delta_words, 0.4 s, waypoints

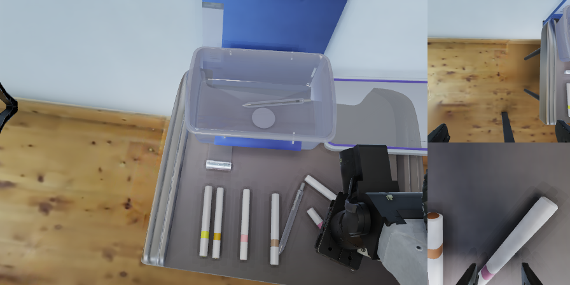R 201 678 91, -1 100 6, -42 5 -91, 41. L -274 388 195, 6 89 46, 100 -2 -9, 93. Camera 704, 0 93 36, 100 0 0

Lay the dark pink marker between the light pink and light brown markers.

R down 12 away 6 tipnear 5 close 14 L right 0
